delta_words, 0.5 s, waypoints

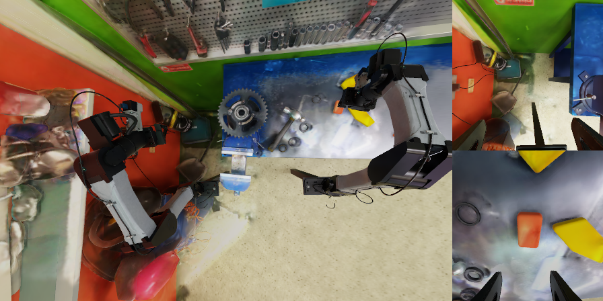R 352 739 208, -3 100 0, 97 3 -23, 51. L -372 522 98, -3 88 47, 100 1 4, 92. Camera 826, -20 98 4, 98 20 0

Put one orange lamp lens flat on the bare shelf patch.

R right 6 down 14 away 13 tipnear 1 cw 3 tipright 1 close 1
